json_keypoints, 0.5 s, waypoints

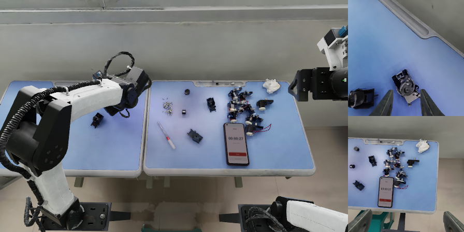R 285 -334 292, 46 2 -89, 3 -100 0, 94. L 393 250 45, 39 58 -72, 76 -64 -10, 36. Camera 2 -1 703, 45 1 -89, 1 -100 0
{"right": {"points": [230.5, -335.6, 398.6, 283.5, -276.8, 291.9, 286.9, -390.7, 291.6]}, "left": {"points": [346.3, 180.2, 130.8, 414.8, 231.5, 42.1, 372.0, 267.6, 47.7]}}

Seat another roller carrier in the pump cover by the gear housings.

{"right": {"points": [279.4, -275.2, 360.4, 338.0, -221.5, 255.3, 336.9, -330.5, 255.5]}, "left": {"points": [341.0, 200.8, 174.1, 398.5, 226.6, 68.0, 357.1, 265.9, 70.5]}}
